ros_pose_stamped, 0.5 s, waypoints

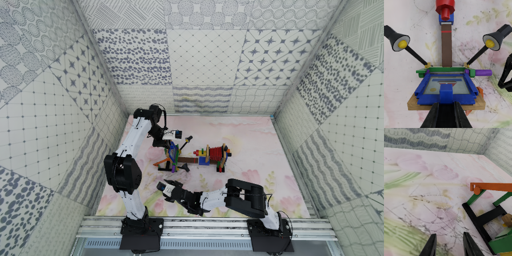R 186 215 67, 57 73 -37, 82 -48 32, 31. L 348 194 199, -2 -38 -92, -100 7 -1, 20. Camera -95 65 906, 62 1 -78, 1 -100 0
right_pose: {position: {x: 0.1861, y: 0.2149, z: 0.0671}, orientation: {x: -0.669, y: -0.488, z: -0.540, w: 0.154}}
right_gripper: {position: 0.0312}
left_pose: {position: {x: 0.3480, y: 0.1944, z: 0.1993}, orientation: {x: 0.669, y: -0.718, z: 0.136, w: 0.139}}
left_gripper: {position: 0.0200}

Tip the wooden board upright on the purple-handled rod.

right_pose: {position: {x: 0.1861, y: 0.2150, z: 0.0669}, orientation: {x: -0.669, y: -0.488, z: -0.539, w: 0.154}}
right_gripper: {position: 0.0308}
left_pose: {position: {x: 0.3481, y: 0.1762, z: 0.2020}, orientation: {x: 0.672, y: -0.719, z: 0.125, w: 0.126}}
left_gripper: {position: 0.0182}
